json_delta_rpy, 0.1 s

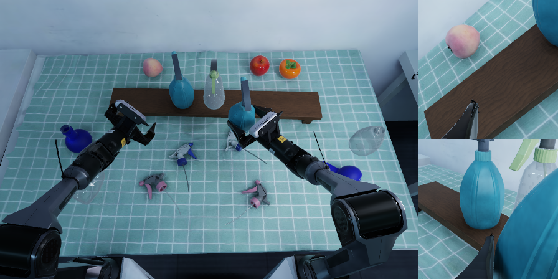R 418 -110 179, 76 64 -14, 65 -76 4, 81. L 435 207 162, 83 -24 -50, -48 -76 -44, 98. Camera 22 -18 857, 43 1 -90, -1 -100 -2

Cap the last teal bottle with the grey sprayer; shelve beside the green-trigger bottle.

{"right": {"position": {"x": 5.3, "y": -2.8, "z": 2.6}, "rotation": {"roll": 0.1, "pitch": -0.2, "yaw": -1.2}, "grip": 0.40}, "left": {"position": {"x": -0.4, "y": 13.3, "z": -1.2}, "rotation": {"roll": 1.7, "pitch": 1.0, "yaw": 2.4}, "grip": 1.00}}
